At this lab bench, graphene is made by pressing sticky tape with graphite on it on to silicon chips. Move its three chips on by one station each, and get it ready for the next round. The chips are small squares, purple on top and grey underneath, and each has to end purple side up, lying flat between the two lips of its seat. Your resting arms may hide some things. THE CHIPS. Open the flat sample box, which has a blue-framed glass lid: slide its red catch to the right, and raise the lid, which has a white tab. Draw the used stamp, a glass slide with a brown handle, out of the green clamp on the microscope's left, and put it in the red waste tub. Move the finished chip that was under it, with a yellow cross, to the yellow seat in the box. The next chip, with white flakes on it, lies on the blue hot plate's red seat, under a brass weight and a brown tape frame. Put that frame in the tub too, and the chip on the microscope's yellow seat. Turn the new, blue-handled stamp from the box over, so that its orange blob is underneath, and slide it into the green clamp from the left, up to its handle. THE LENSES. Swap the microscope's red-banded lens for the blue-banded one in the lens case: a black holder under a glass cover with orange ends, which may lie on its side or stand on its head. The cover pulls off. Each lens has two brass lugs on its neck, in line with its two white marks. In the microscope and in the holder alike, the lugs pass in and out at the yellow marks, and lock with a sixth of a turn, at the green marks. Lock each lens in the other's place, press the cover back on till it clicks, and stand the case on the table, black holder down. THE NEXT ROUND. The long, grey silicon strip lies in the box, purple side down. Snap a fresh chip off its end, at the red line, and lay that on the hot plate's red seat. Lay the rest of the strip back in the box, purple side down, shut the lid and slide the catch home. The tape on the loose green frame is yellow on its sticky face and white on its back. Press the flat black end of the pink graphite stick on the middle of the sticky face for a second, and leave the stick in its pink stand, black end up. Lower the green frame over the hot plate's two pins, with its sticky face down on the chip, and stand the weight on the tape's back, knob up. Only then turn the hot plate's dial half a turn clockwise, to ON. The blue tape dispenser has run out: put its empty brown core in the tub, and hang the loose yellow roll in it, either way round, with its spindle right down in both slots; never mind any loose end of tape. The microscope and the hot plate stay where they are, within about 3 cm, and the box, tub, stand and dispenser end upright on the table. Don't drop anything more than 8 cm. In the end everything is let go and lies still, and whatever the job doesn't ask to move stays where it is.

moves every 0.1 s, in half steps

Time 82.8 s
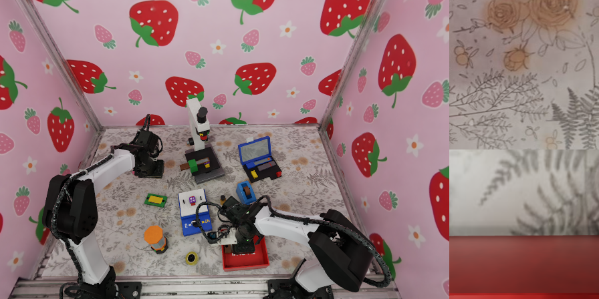C550 R509718322480598497491502600046 L429702390502594533600500496043

R505508497
R505504497
R507504495
R507504493
R507504493
R507504493
R509504494
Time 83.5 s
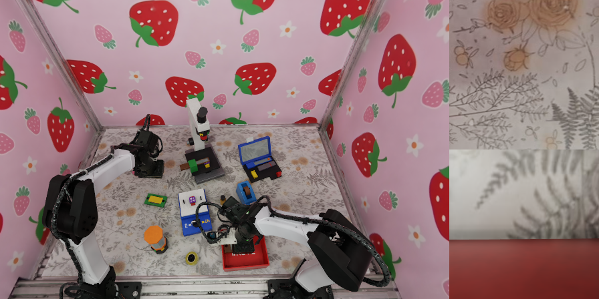C550 R508718323480598497491501600046 L429702390502594533600500496043

R509504494
R507504495
R507502495
R507502495
R507502495
R507502495
R507502495
R507502495
R507502495
R505502495
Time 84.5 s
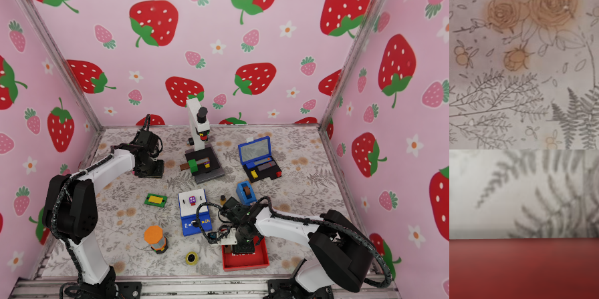C550 R509718323479598498491501600046 L429702390502594533600500496043

R505502497
R505502497
R505502497
R505502497
R505502497
R505502497
R505502497
R505502497
R505502497
R505502497
R505502497
R503502496
R503502496
R503502496498500500515 L510494502502516498500
R503502496498500500515 L520490504505530497500
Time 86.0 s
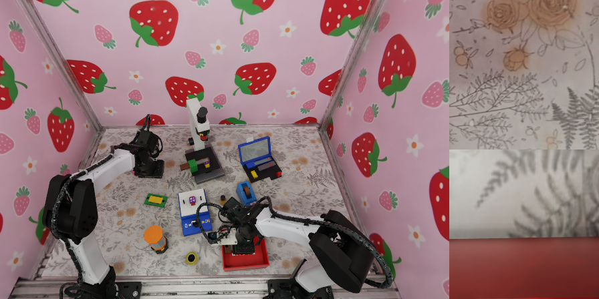C550 R509718322479598498492501600052 L429702390502594533600500494043

R503502496498500500514 L527482505505544495500
L533476508507550493500
R502486500 L536470513510552492500
R502470500 L538466513512554490500
R502450500 L539466511512556490500
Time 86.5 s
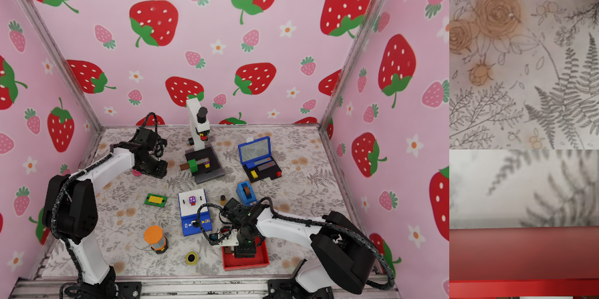C550 R511718321482598496492503600060 L434700391513593533594499466043

R493432507 L539468511510556492500
R483408515505500507500 L537468511510554492500
R481400515507500507500 L531472508508550491500
R486412510505500507500 L524488501503540493500
R491440506 L525494499502542492500
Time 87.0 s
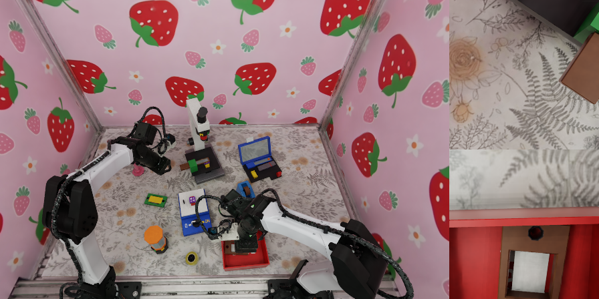C550 R510705321481598497492501600060 L440693393525590534580500441043

R491466504 L526494501500546492500
R489478506 L529492506502550492500
R484476511505500507500 L532494504500554492500
R479476514504500509500 L529500497499552494500
R477476516506500509500 L527502495497548493500
